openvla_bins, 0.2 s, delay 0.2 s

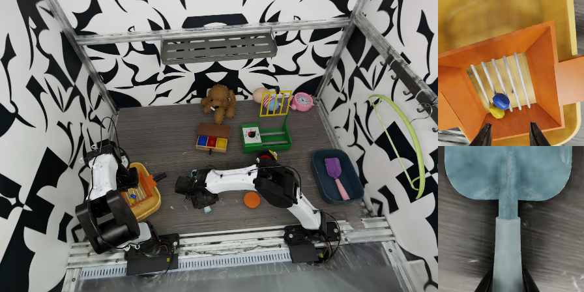R -59 235 956, -2 44 90, 94 -31 17, 23. L -345 162 890, 2 53 85, 96 -26 14, 32. Camera 940, -2 -56 -83

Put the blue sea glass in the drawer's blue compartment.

128 128 128 128 128 128 0 125 130 126 127 127 126 94
